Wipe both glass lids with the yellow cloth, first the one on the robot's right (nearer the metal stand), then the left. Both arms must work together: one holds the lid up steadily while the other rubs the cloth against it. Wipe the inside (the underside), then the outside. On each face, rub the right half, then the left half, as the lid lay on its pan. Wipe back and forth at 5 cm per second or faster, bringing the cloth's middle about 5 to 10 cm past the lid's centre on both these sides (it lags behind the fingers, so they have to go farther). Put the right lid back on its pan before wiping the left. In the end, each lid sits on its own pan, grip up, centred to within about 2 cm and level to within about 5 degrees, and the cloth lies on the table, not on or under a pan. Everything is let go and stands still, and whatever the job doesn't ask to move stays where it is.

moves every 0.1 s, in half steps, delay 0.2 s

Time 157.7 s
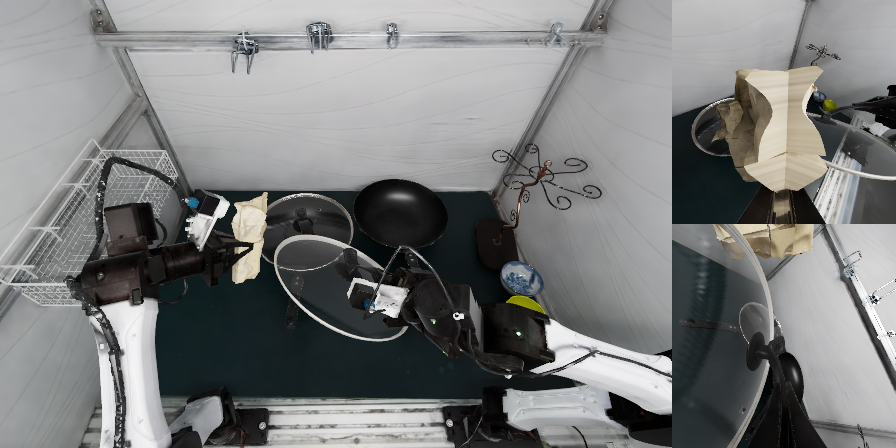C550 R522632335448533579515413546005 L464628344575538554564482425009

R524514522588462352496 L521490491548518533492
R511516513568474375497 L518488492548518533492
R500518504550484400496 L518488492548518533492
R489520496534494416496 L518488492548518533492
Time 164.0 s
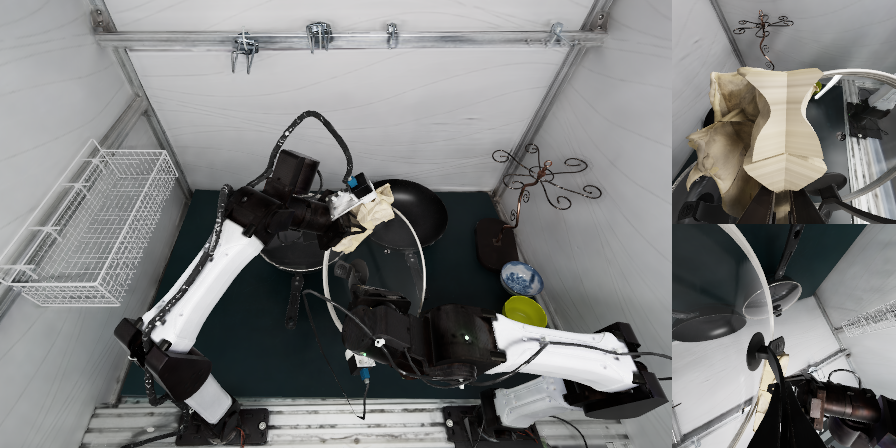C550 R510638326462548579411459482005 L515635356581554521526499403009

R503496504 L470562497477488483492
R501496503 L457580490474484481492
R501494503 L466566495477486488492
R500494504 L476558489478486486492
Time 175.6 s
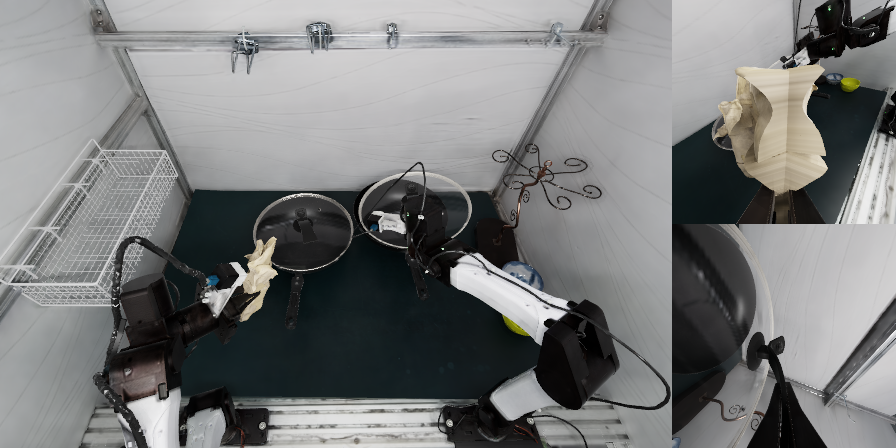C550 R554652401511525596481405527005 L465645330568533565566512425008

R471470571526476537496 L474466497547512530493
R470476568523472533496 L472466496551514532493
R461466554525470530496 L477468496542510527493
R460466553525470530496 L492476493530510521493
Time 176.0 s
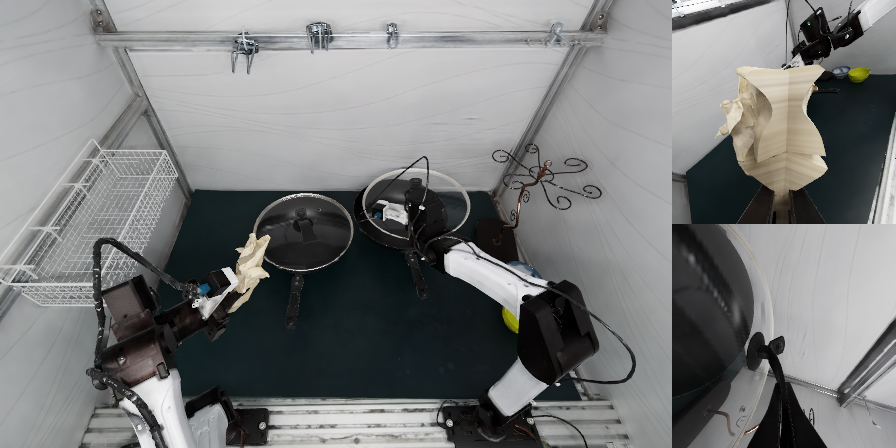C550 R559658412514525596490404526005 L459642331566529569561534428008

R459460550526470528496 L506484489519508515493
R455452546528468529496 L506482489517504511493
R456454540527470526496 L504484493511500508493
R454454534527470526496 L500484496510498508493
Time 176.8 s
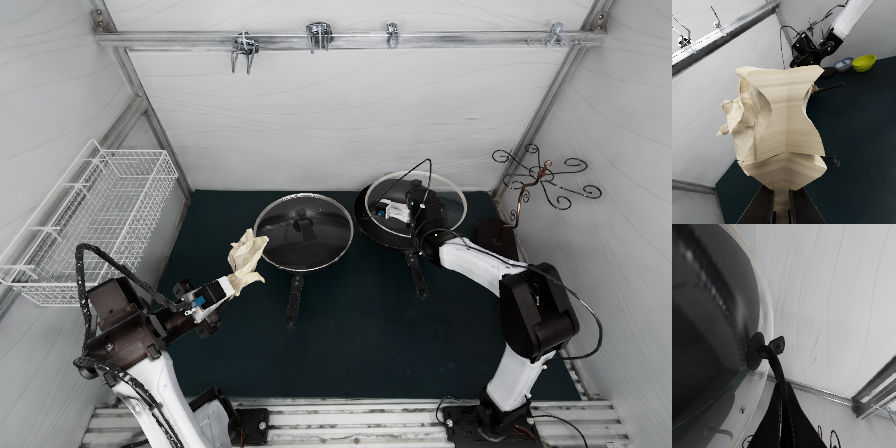C550 R562666419514525596493404526005 L458639330568525569553548430008

R453464515524472522496 L499504502
R454470514523472521496 L499504502
R455478512521472520496 L499504502
R456484510517472519496 L499504502
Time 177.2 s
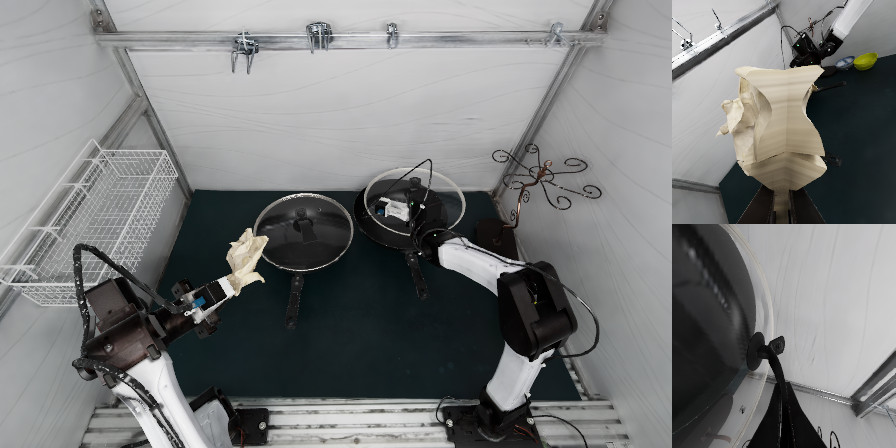C550 R561665420513523597494403524005 L458639330567525570553549431008

R456482510517472519496 L499504502
R456478510517472519496 L497504501
R454472509519472519496 L496504503
R456468510519472519496
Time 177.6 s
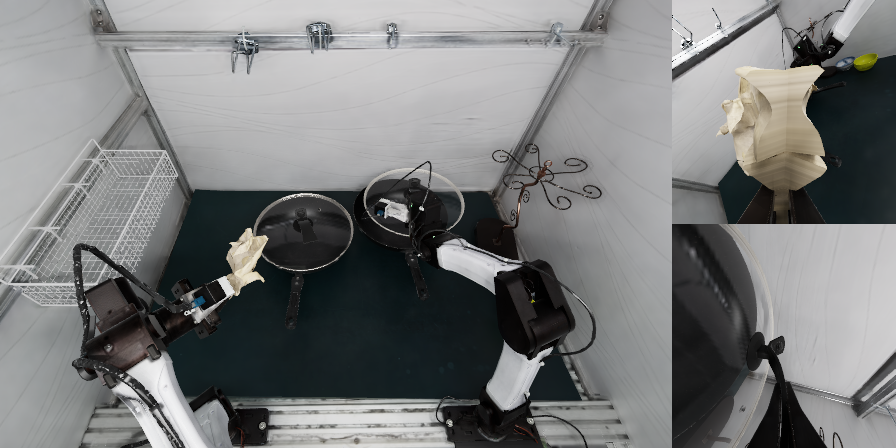C550 R561667421513523597494403524005 L458639330567525570553549431008

R454468509519472519496
R457468508517472519496
R459468508515474518496
R462470507515476515496
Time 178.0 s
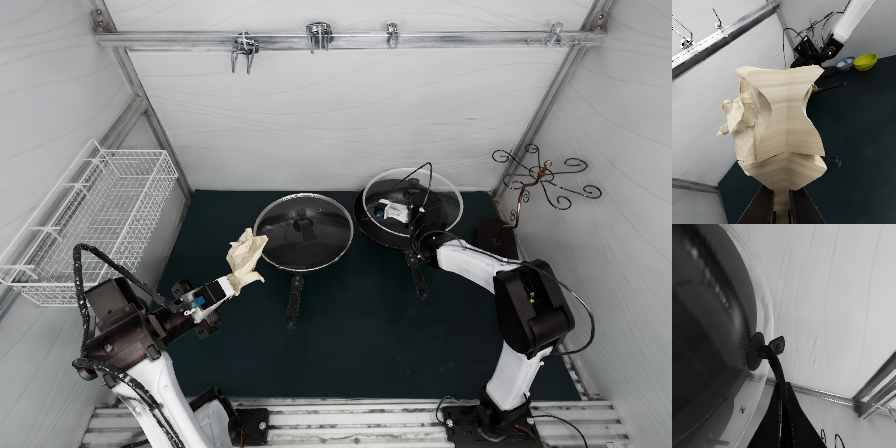C550 R560667421510521597496402522005 L458639330567525570554549431009

R468472505512480511496
R473474504511484508496
R480476503510488508496
R486476504511494506496
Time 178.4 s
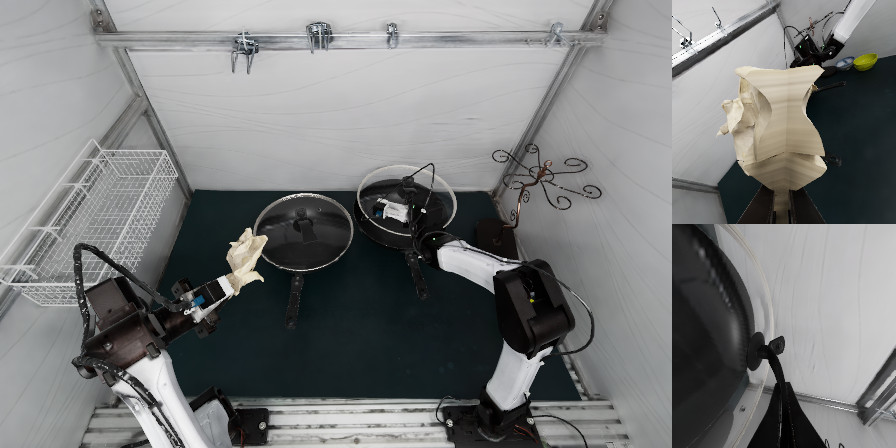C550 R558666421504520598498402520005 L458639330567525570553549431008

R494476503511498506496
R498474504510500503496
R498474504510500503496
R498476504510500503496
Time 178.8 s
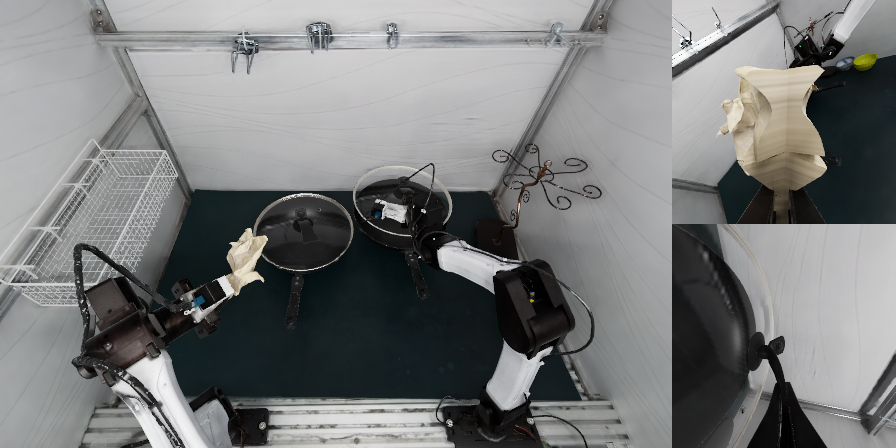C550 R556666421499520598499402520005 L458639330567525569553548431008

R498474504510500503496
R498476504510500503496
R498474504510500503496
R498474504510500503496
R500476504510500503496
R498476504510500503496
R503494504511500501496
R507512504511500501496
R507530504511500501496
R507546504509500500496
R504540505
R501536503
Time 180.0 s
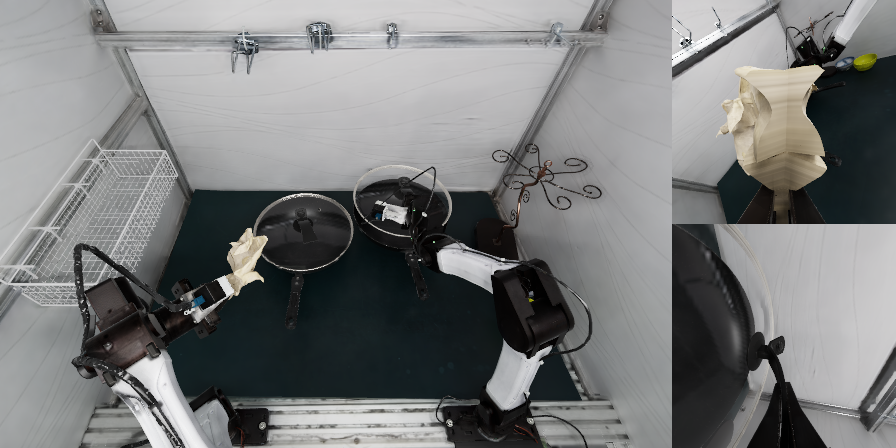C550 R557669421499517598500402517005 L458639330567525569553548431008

R500520504508500502496
R500508504511500501496
R500504504510500503496
R500506500508500502496
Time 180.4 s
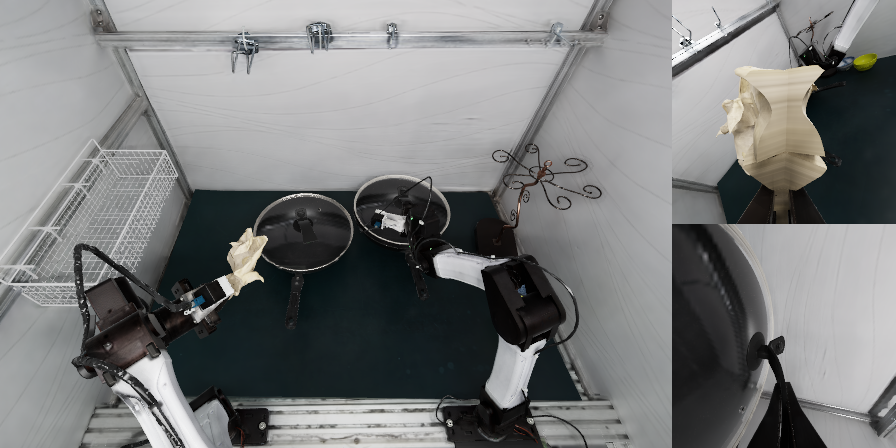C550 R557676421500520598498402520005 L458639330567526570553548431008

R500512500504500500496
R501518498501500498496
R501522498
R501520498
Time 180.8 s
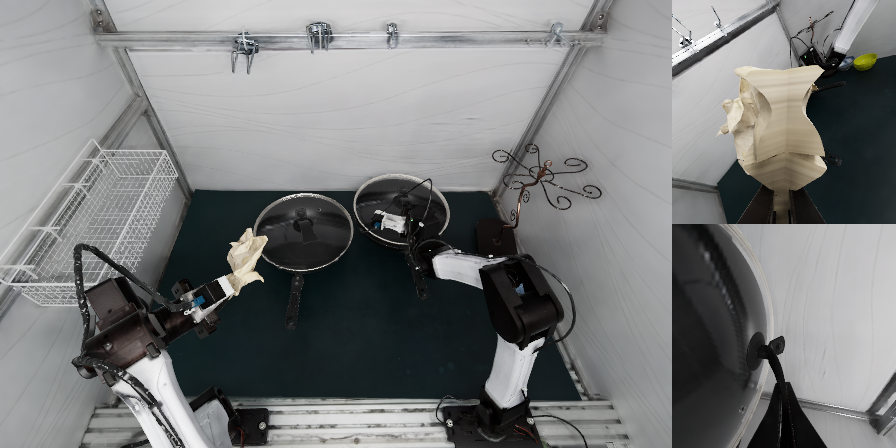C550 R557677421500519598499402519005 L458639330567526570553548431008

R501516498
R500510500
R500504500
hold
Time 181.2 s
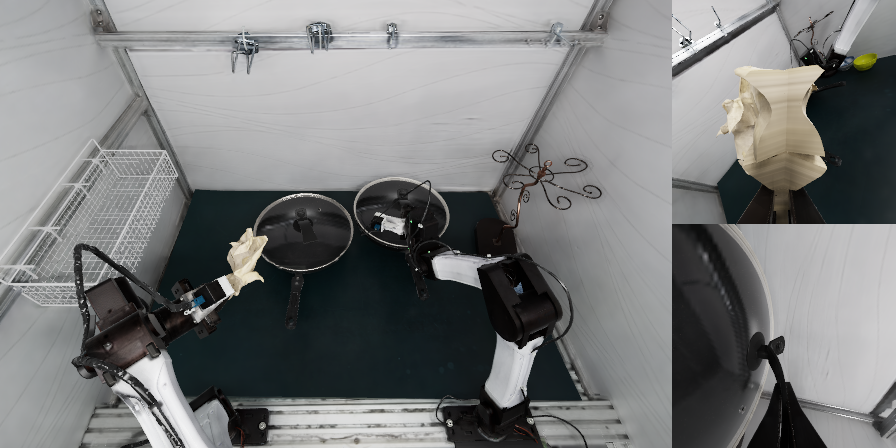C550 R557679421500521598498402521005 L458639330567526570553548431008

hold
hold
hold
hold
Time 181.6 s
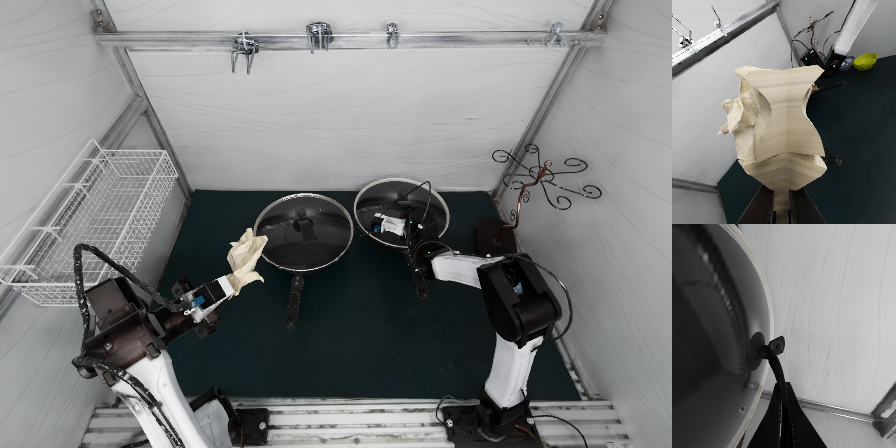C550 R557680421500520598498402520005 L458639330567526570553548431008

R501496503504500502540
R501496503504500502540
R500504500500500500538
R502530496487498495513
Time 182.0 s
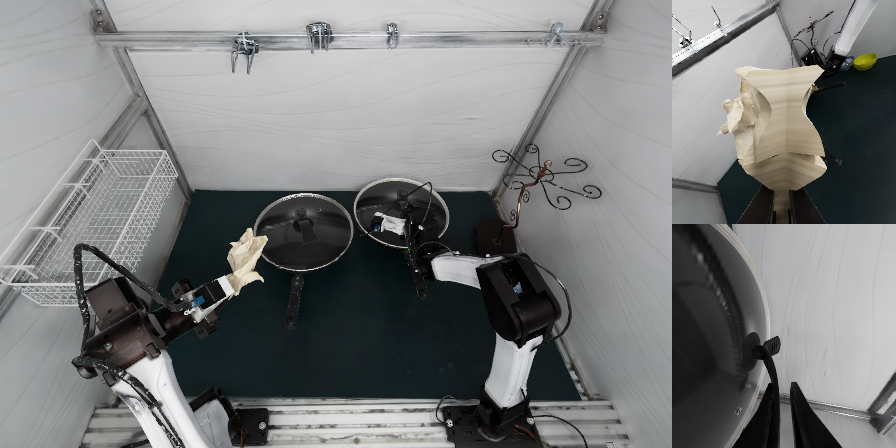C550 R557677421500515599499401515031 L458639330567526570553548431008

R500534496484498496507
R500540496482498495500
R500540496482498495500
R502540496482500495500
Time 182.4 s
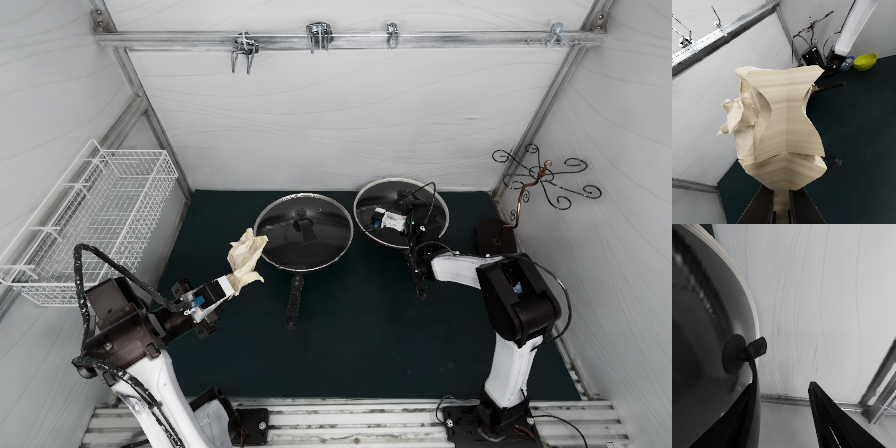C550 R557674421500510599501401510056 L458639330567526570553548431008

R502532467482500495500
R502522437482500495500
R502520426484500496500
R500516413486500497500
R494512410489500496500
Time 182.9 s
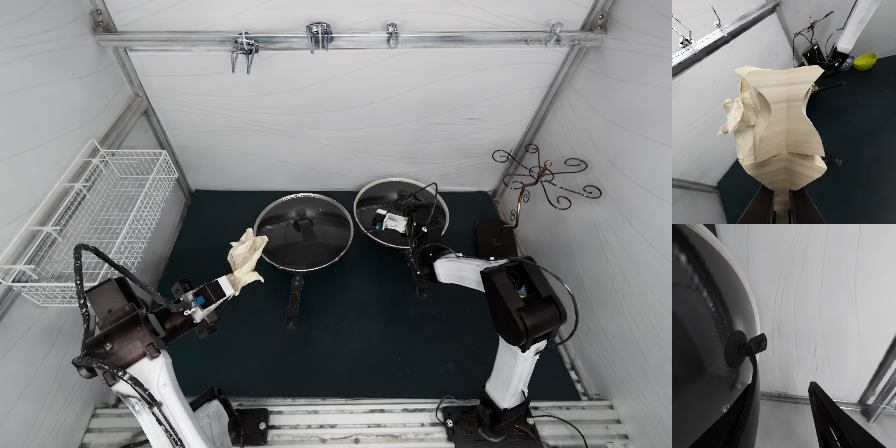C550 R558672416499512599500401512057 L458639330567526570553548431008

R493512417489500496500
R473512424490498497500
R454512429490496497500
R444512431492494498500
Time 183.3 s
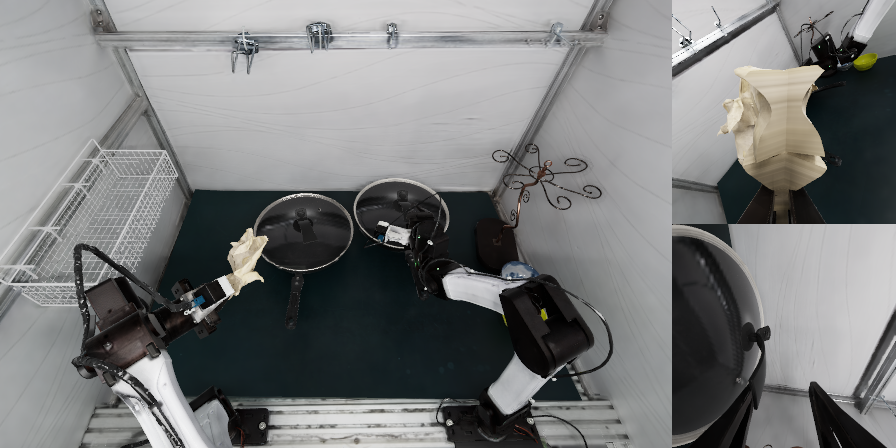C550 R557671406499514599499401514057 L458639330567526570553548431008

R437522436490492497500
R439548444483494493500
R436564449481494489500
R434566450480494487500
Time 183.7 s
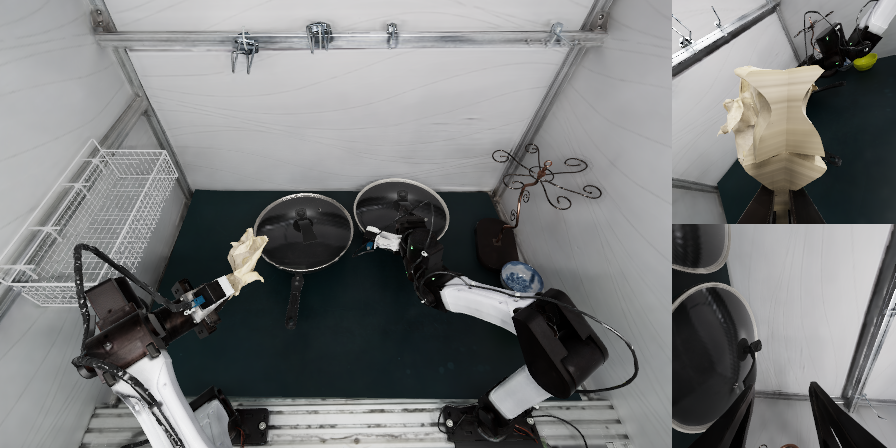C550 R544663396491509599502400509057 L458639330567526570553548431008

R433564452480494487500
R434564455481496485500
R429560459483494486500
R426562460484494484500
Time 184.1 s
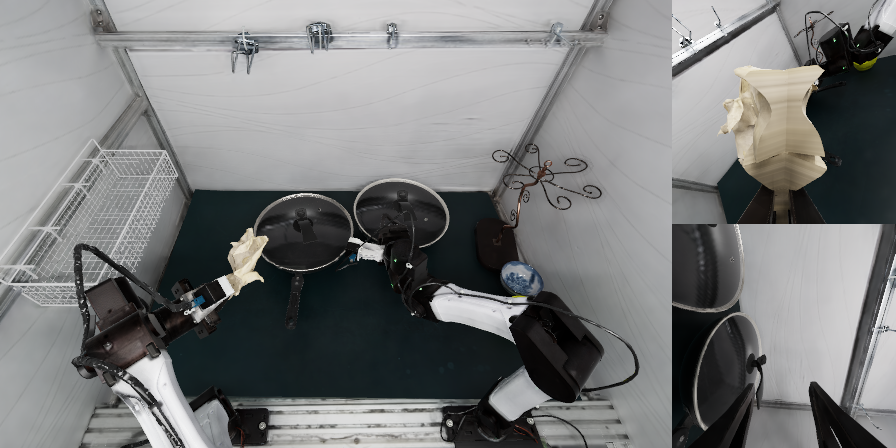C550 R532664389484509598501400510057 L458639330567526570553548431008

R428564461484494484500
R429564459483494481500
R427562458485494482500
R428562461485494482500
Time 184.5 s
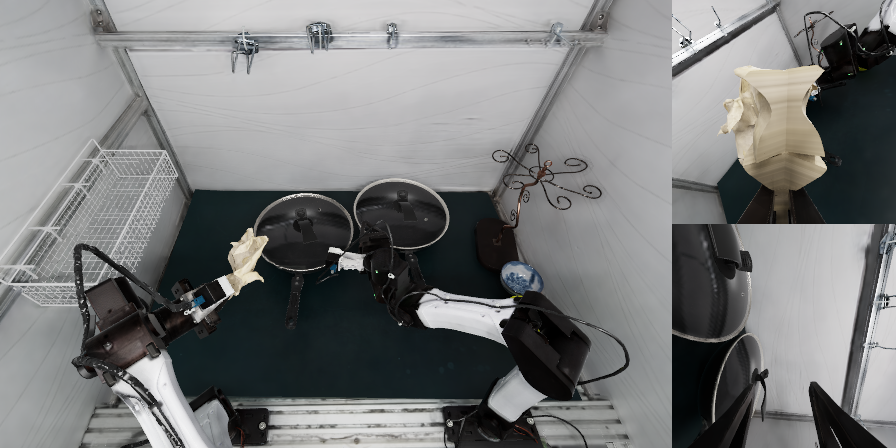C550 R518664383478510597501400510057 L458639330567526570553548431008

R425566466485496481500
R424572472484496480500
R430574478485496481500
R455572482486498479500
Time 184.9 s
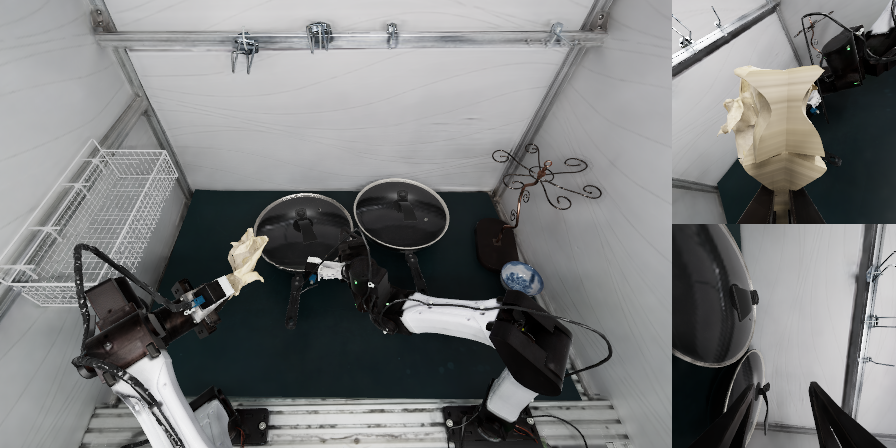C550 R504663377472510596500401510057 L458639330567526570553548431009

R468574496486502479500
R473574508486504479500
R468576512488504480500
R473578508488502480500
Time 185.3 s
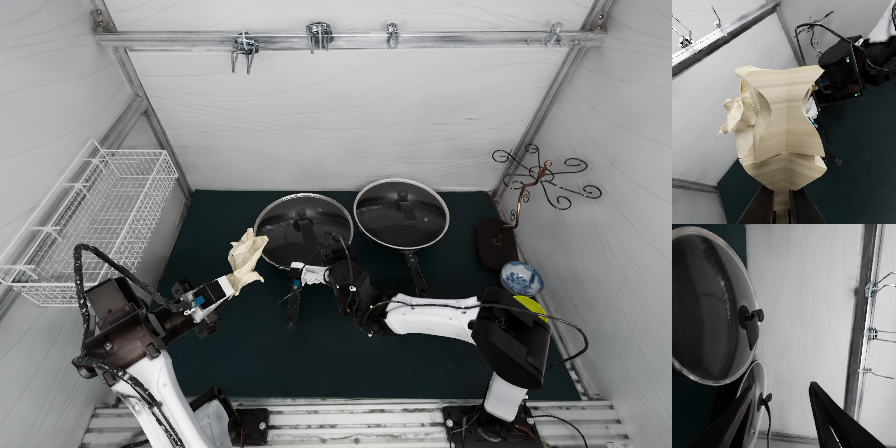C550 R497665377470510595500401511057 L458639330567526570553548431008

R479578505486502479500
R481572501487502482500
R482566499487502482500
R485570499487502482500
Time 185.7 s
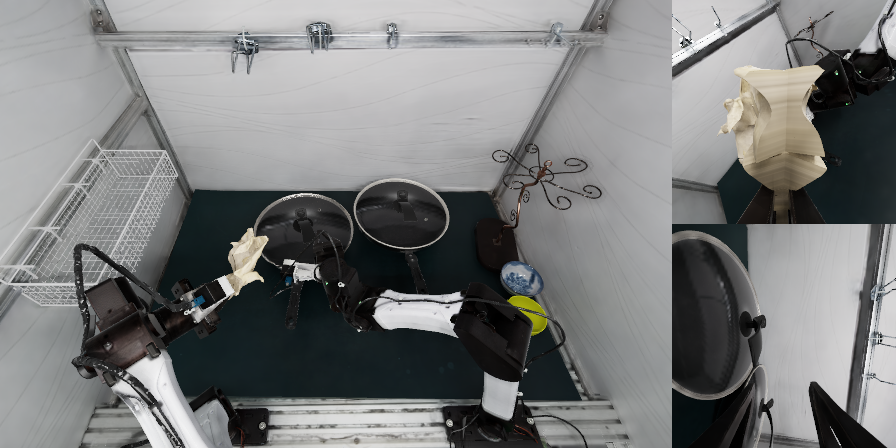C550 R493667379471511595499401511057 L458639330567526570553548431008

R485574499488502480500
R485576499488502480500
R489574496486500479500
R493570492488500480500
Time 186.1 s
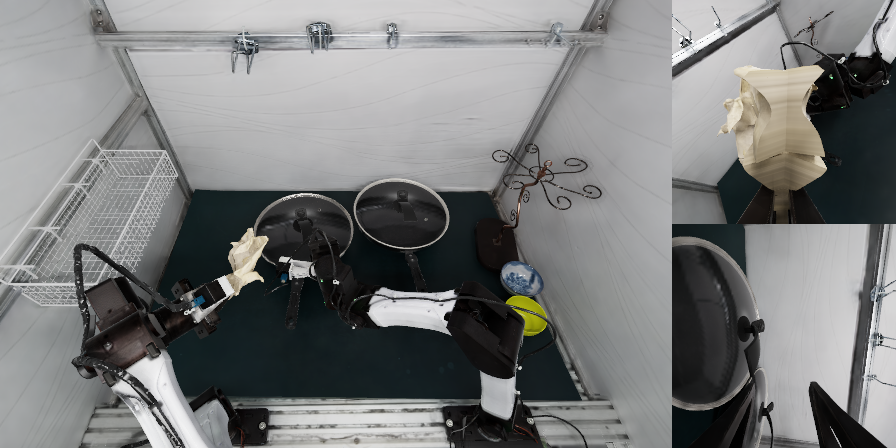C550 R491667381471510595500401511057 L458639330567526570553548431008

R496566491488500480500
R498566492488500480500
R498566492488500480500
R497566489488500480500
R498560492489500483500
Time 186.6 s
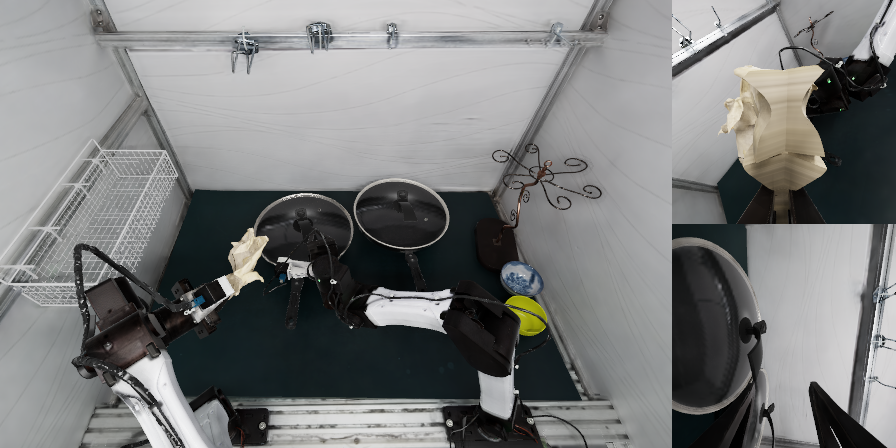C550 R490668381472511595499401512057 L458639330567526570553548431008

R501546494492502486500
R505526498495502493500
R507510499
R504502500
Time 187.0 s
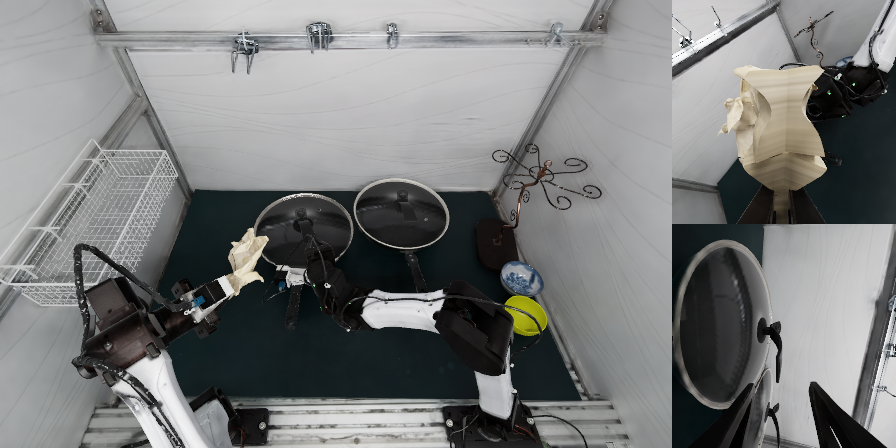C550 R489676380472518594492402516057 L458639330567526570553548431008

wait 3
R490502526
R480504553
R475504555
R478502561
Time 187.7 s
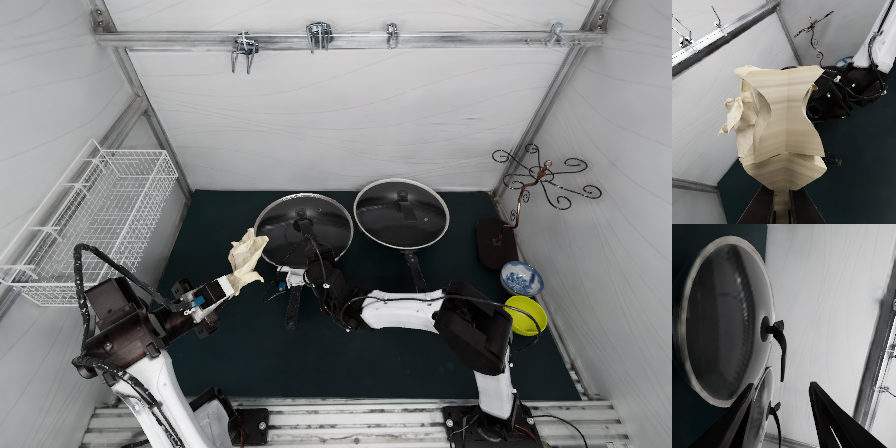C550 R488676381473518595492402517057 L458639330567526570553548431008

R479500555
R475500550
R481500535501494498500
R484502530500494496500
